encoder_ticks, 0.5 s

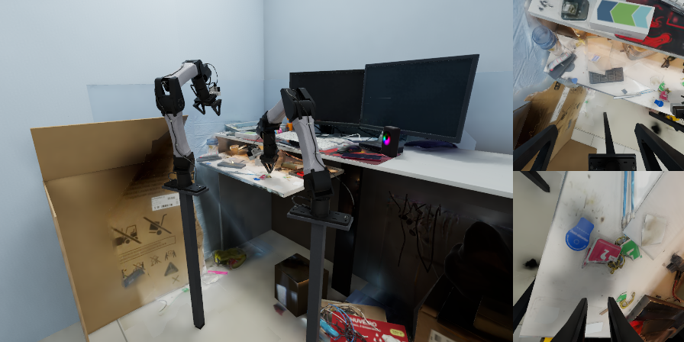R joints 51 117 89 -51 7 -46, 282 18 56, 20 7 -98, 97 11 21, 26. L joints 12 77 99 -83 6 12, 282 354 317, 48 2 -88, -2 -100 -3, 92. Camera -828 -527 450, 83 46 -31, 48 -88 -2
2632,3384,3064,1472,2129,1524,26,2181,2924,3176,1103,2113,2184,92

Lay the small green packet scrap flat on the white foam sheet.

2548,3401,3031,1523,2138,1486,26,2181,2924,3176,1103,2113,2184,92
